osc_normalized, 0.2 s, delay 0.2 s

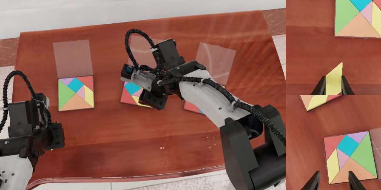R 333 -12 59, 14 46 -88, 94 -34 -2, 47. L 219 248 52, 40 -1 -92, 12 -99 7, 25. Camera 6 -6 858, 38 0 -93, 0 -100 0

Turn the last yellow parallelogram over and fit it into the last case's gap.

[-0.035, -0.017, 0.039, 0.143, 0.092, -0.158, -0.02, 0.016, -0.096, 0.045, -0.204, -0.074, 0.065, 0.69]
